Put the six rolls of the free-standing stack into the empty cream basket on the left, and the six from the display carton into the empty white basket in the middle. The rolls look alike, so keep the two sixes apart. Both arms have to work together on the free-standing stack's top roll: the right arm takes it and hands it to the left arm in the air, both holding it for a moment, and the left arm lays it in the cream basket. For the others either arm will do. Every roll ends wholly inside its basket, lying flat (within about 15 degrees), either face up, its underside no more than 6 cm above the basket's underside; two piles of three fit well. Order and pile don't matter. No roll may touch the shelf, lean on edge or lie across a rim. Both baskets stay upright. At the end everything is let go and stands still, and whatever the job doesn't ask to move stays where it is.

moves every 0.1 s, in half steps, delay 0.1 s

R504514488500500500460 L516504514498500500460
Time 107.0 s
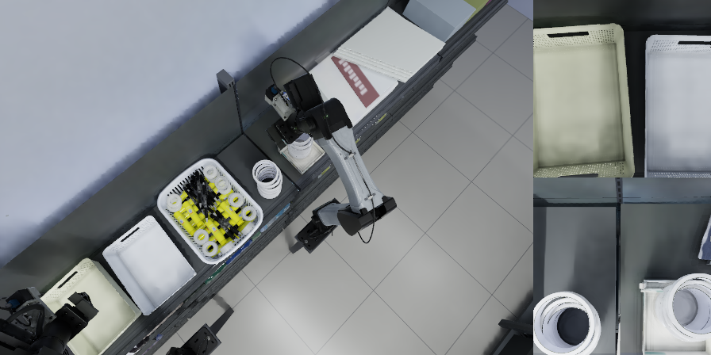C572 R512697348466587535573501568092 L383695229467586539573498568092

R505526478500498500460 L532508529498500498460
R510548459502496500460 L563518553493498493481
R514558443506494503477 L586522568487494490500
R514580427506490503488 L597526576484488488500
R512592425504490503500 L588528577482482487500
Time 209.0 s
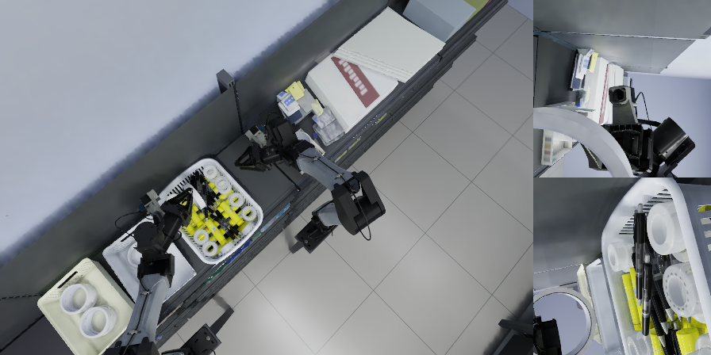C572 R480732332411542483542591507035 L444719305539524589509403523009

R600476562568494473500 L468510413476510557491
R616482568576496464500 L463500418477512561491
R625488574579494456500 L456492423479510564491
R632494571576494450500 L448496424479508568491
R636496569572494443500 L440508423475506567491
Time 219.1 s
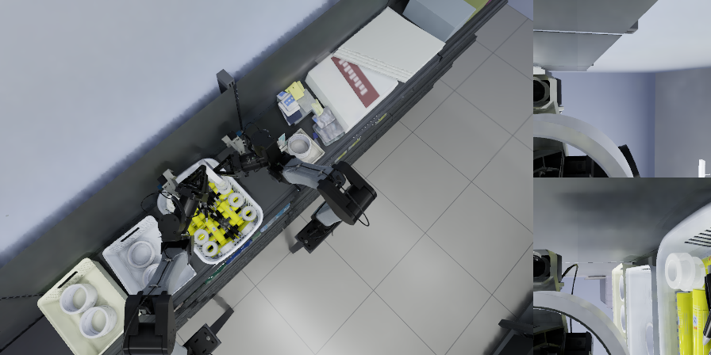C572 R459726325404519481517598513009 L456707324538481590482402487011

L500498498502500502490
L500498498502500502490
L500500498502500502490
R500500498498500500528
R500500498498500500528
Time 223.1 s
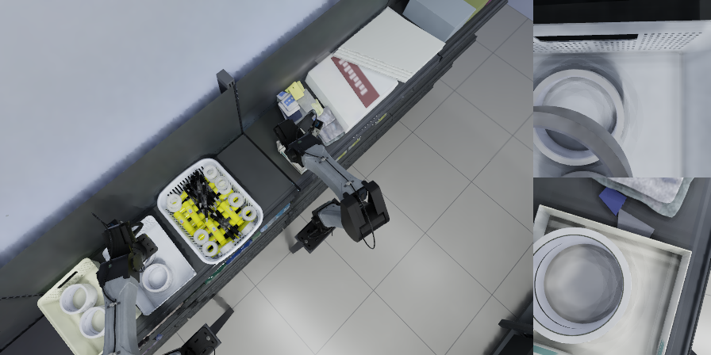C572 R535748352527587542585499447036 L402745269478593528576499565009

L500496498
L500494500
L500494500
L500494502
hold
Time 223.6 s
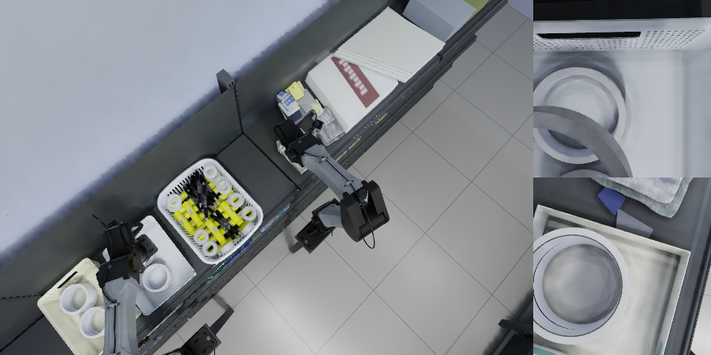C572 R535748352527587542585499447036 L402745269478593528576498565009

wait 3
R507514507 L495512509
R516528516498500498500 L490528515
R525550526 L485560520
R528564534494498497500 L487596518
R522560527492496499500 L493612507490500497492
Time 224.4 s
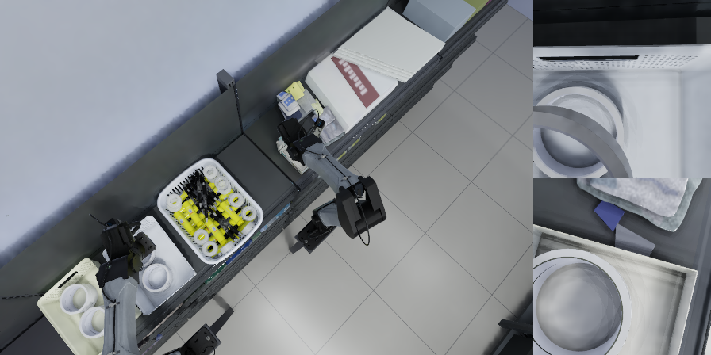C572 R539755358529585543583500444036 L399749273475591533575497566009

R514550516492494499500 L498606502488502496492
R505536509494492501500 L498580502492502497492
R503530506496492501500 L498564502494502497492
R501528508497494504500 L500546498494500497492
R498526512497496504500 L503534496494500497492
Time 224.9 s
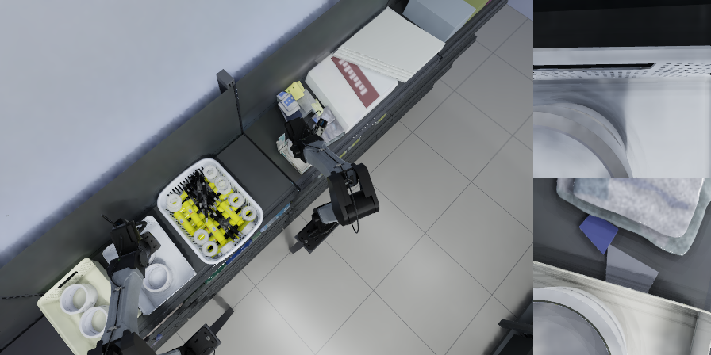C572 R542763362529586542584499445036 L398761273476592530576498566009

R495518505 L503528496494500497492
R494510499 L504526499
R492504499 L504526499
R494502499 L502526498
R494502499 L502522498
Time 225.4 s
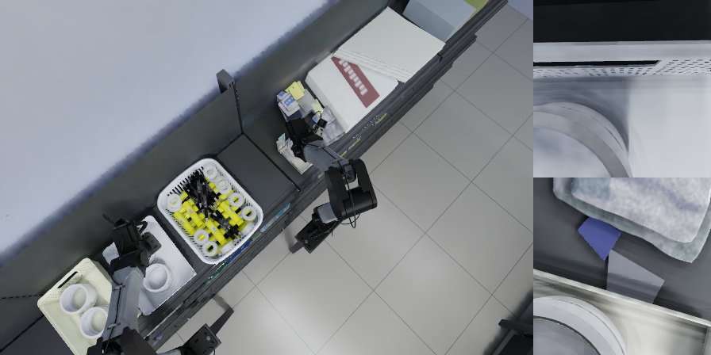C572 R542765363529586542584498446036 L398763273477593529575499566009

R494502499 L502512498
R494502499 L502506498
R496500499
hold
hold
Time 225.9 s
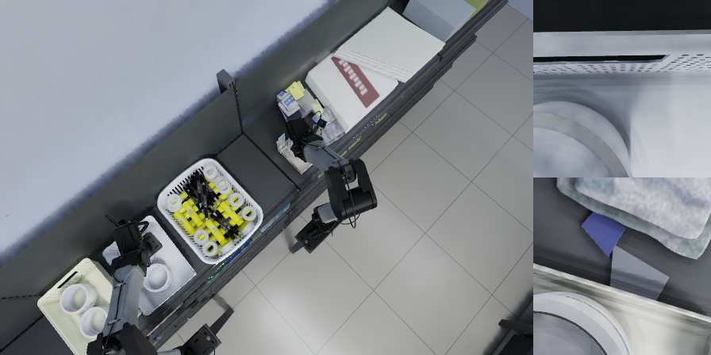C572 R542766362527587541584499446036 L398765273477593528575499566009

hold
hold
R500500502500500500464 L502500500500500500527
R500500502500500500464 L502500502500500500527
R500500500500500500487 L499480510504500501519
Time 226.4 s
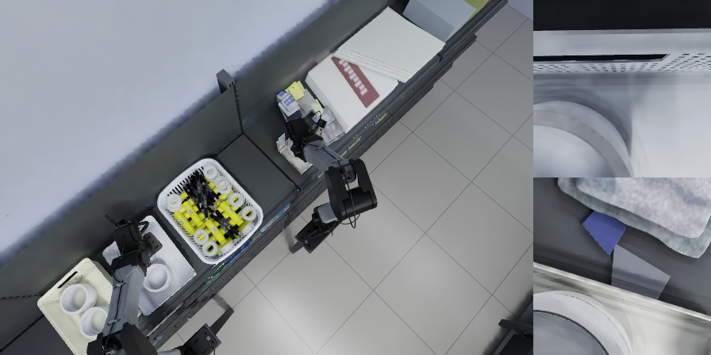C572 R542766362527587541585499447009 L398765273477593528575499566034

R500500500500500500492 L493460519510500503500
R501484506508500501492 L497426522512500502500
R503468510514500504492 L501392524512502500500
R507438507514500504492 L515368540528500488500
R512414502514500504492 L531358557544500476500
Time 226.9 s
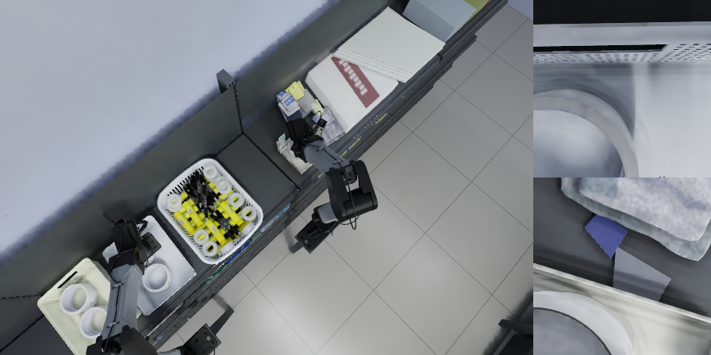C572 R542763363526586544584501447009 L399758273479594527576498565035

R513388496507492511492 L548372559548500462500
R508364501507486519492 L559388557549498454500
R476370495507472535492 L565400555547498452500
R444390484504460547492 L569400556547498450500
R409424471499450554492 L568398560551498451500
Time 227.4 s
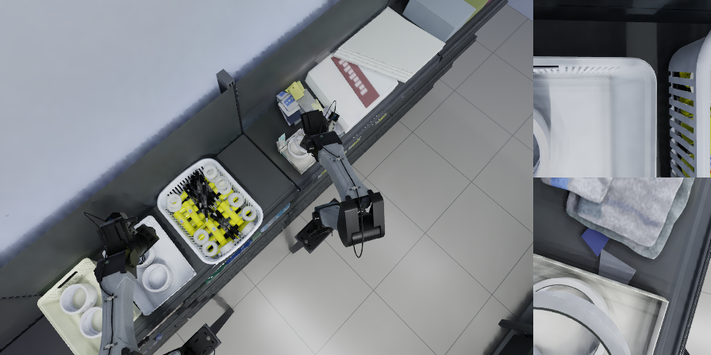C572 R544744357513590542587510452009 L409744282501587549570465562035

R388440466498448560492 L570396560551498449500
R372452460497448564492 L576404553550500448500
R367454455497450566492 L579420543544502445500
R359456454497450566492 L584434536540502443500
R353462450497448568492 L586436532538504443500
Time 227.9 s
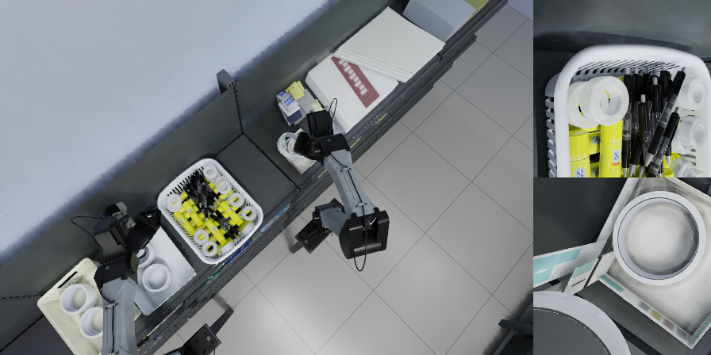C572 R525737349469588536588541476009 L418730296520563575553429546035

R352468447497448568492 L585436528536504442517
R353476437491450565492 L581436527536504444517
R354474431487452565492 L578440523532506446508
R358474428485452565492 L574448520528506445500
R363478425479454562492 L566458519525506447500
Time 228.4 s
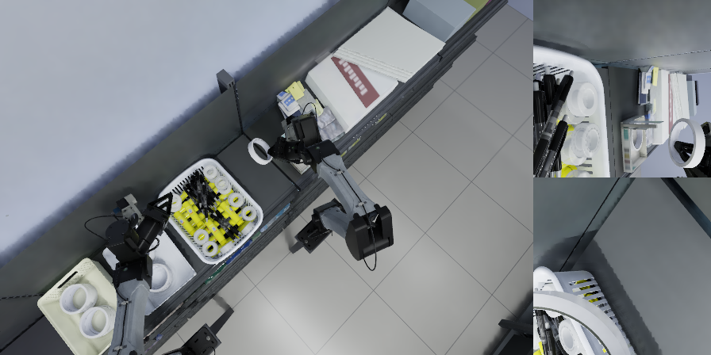C572 R497732343427565523568573506009 L430718305534528590530406518051

R368482419476452559492 L561474523519506448500
R378482421472454555492 L557492524515506450500
R390484420471456549492 L555496526515506450500
R400486422470458540492 L551492529517504450500
R407490425471460534492 L548494535517502450500
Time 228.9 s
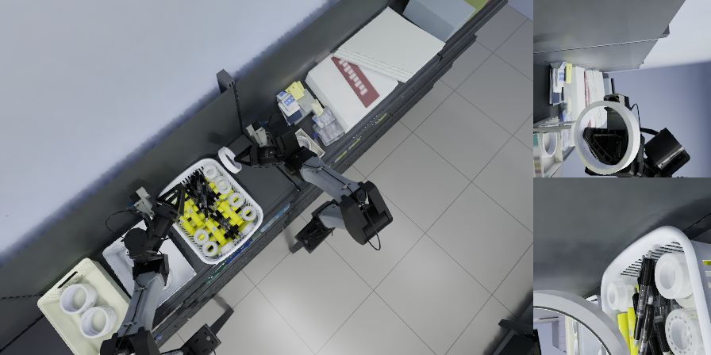C572 R470727334405531497530593521009 L442711311542494591503400492051

R424494435473470522492 L551494543510500457500
R441498443474478511492 L553492554503498464500
R467500459479486503492 L547474555503496476500
R483498475486492500492 L537452552508494487500
R494494487490494501492 L526452544509494493500
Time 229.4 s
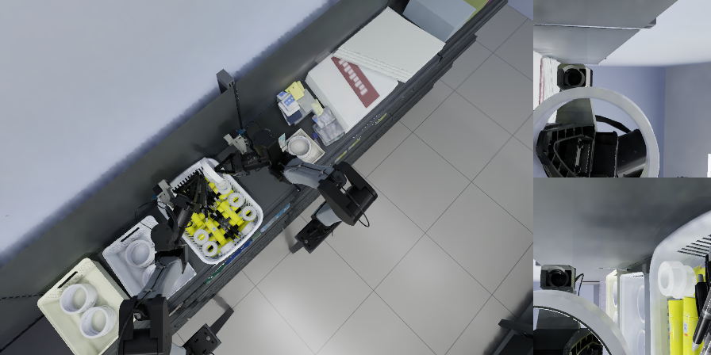C572 R460727326403520483518597514009 L453712319541483590484402489051

R494492487494494501492 L523462539506496497500
R494492487496494501492 L514474528
R496492487498494502492 L507478519
R495492491 L504478513
R497492494 L505478511
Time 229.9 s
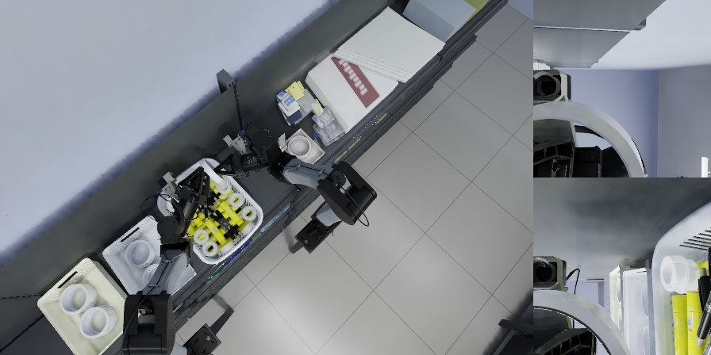C572 R459727325404520481518598512009 L455710323540482590483402487051

R496492497 L505480511
R496494499 L507480511
R498494502 L505484507
R497494504 L503492505
R497494504
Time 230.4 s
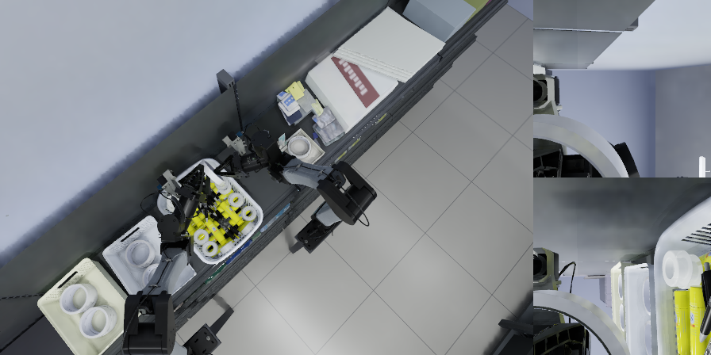C572 R459727324404519480517598512009 L456707324539480590483402486051

R497494504
R500496502
hold
hold
hold
L500500500500500500460
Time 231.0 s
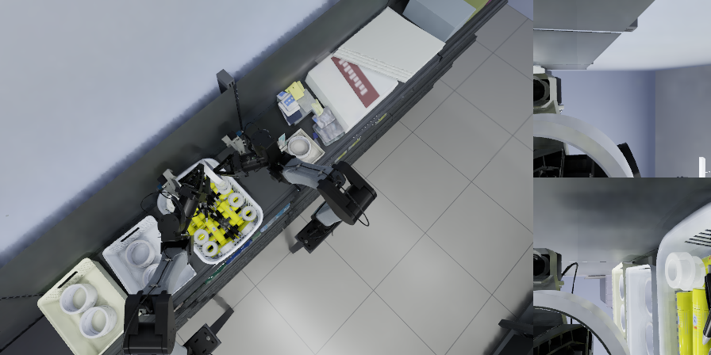C572 R459726324404519480517598512009 L456707324539480590483402486051

L500500500500500500460
L500498500500500500470
L500498500500500500488
L500500500500500500490
L500500500500500502491
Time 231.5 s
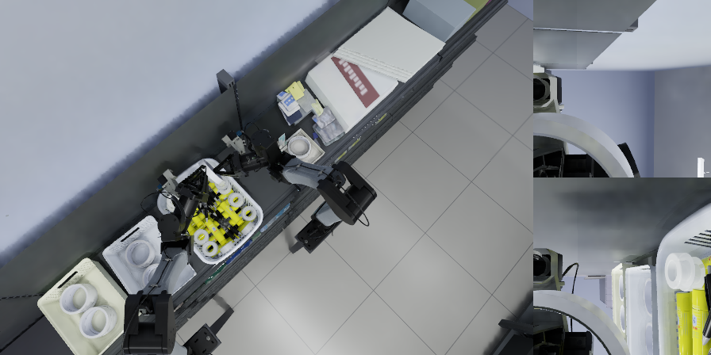C572 R459726325404519480517598513009 L456707324539480590482403486010

R500500500500500500525 L500500500500500502491
R500500500500500500525
R518496515500500500518 L486502484
R534492529 L472504470
R561496541503508490500 L458516442490500513491
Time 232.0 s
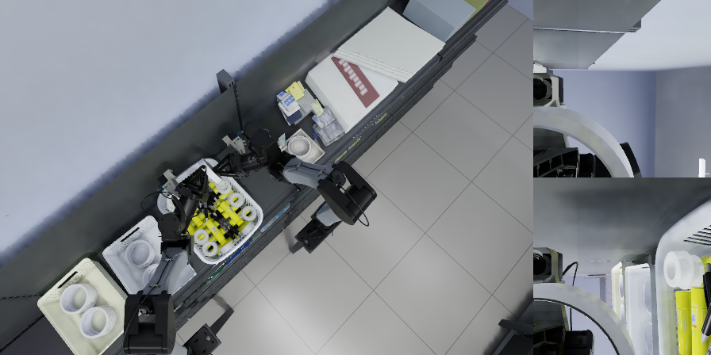C572 R461727326404521480519598510033 L456708324539481590482402487009

R577496543510512483500 L445522418481500524491
R586494538519518476500 L446504406477504537491
R585496540528522470500 L461488404477508547491
R593506543534528460500 L473492405477512553491
R600514554537534451500 L476500408478514556491
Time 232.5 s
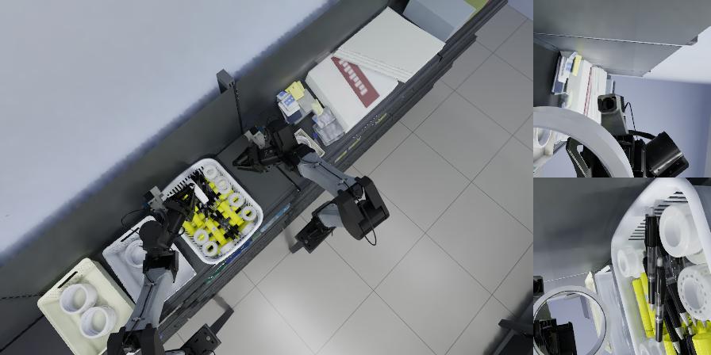C572 R479730332410543491543590501033 L445717309538516591501402517009

R605522557538536445500 L472510409478514558491
R607526559536538440500 L468508413478514560491
R611532556535538436500 L463500418479514562491
R616534554531540434500 L456490425483512564491
R618534551528542431500 L448496426481510568491
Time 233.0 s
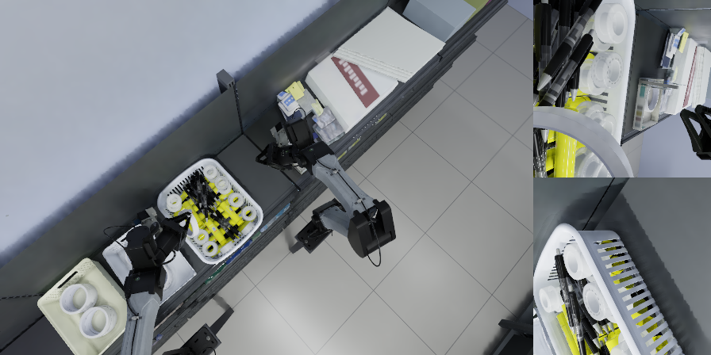C572 R498735338433572516573568499033 L441728289535557574534418547009

R620532551526544431500 L442508423477508567491
R622532549524546429500 L436516423474508569491
R625530545522548428500 L432520420472506569491
R621530543520550428500 L431524418468506568491
R620528541520550428500 L429526416466506568491
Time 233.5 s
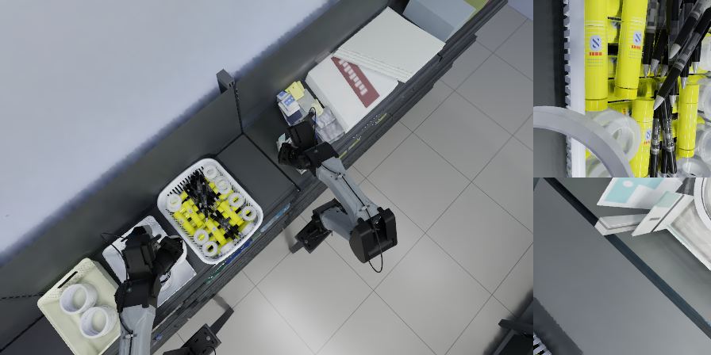C572 R518741344474589537593533485033 L432737269512585551563453563009

R614538540518550430500 L427528413464506568491
R614546540515548431500 L428532407462506568491
R594556535511536449500 L435532412471504552492
R577562527507524465500 L443532417478502539492
R557550510501514476500 L462520442489500525492
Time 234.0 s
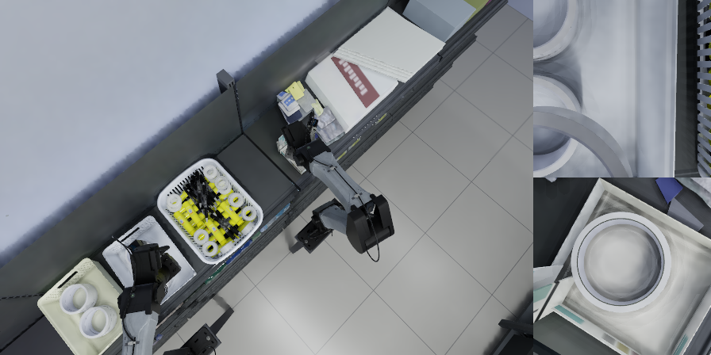C572 R532749353511587547594507466033 L422743254483594531576492565009

R543534496498508482500 L475512462494498515492
R530524490498504486500 L483508475495498507492
R525520491498504488500 L487510478495496505492
R525520491498504488500 L489510478495496503492
R525520491498504488500 L491510481497496504492
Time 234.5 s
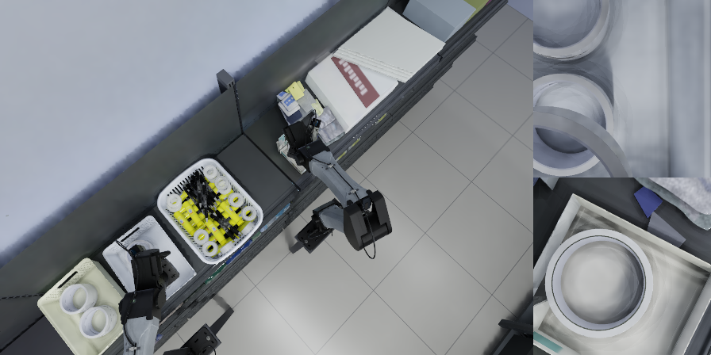C572 R535751354515587547593504464033 L420744252478593529577497564009

R521516493497504490500 L492508485
R513510496497504494500 L495502491
R506504497 L497500495
R502504498
hold
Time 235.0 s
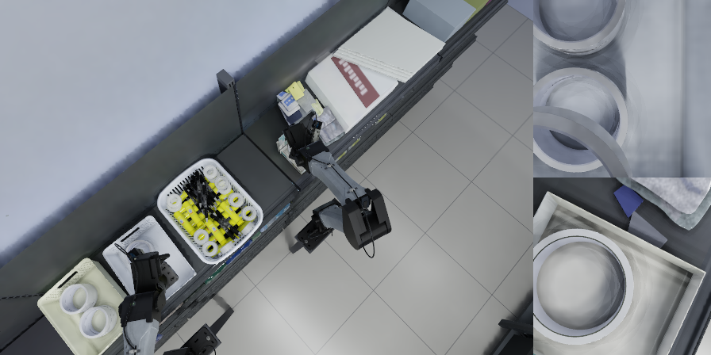C572 R537753353519586546593499463033 L419744249477593528576499565009

hold
hold
hold
R507514507 L493520509
R512528516 L487540518
R518552531 L483566522
